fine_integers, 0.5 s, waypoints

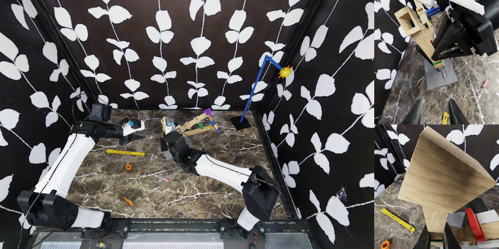R 360 47 247, 85 42 -31, 40 -91 -14, 15. L 331 149 282, 35 -73 -58, -92 -16 -35, 33. Camera -118 -48 892, 64 -1 -77, 0 -100 1
35968,4738,24685,-22671,-3569,-15800,1545,33051,14945,28207,18073,-17999,12318,3289

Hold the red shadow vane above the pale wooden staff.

35933,4738,24859,-22621,-3467,-15789,3240,33066,14963,28197,18076,-17998,12319,3320
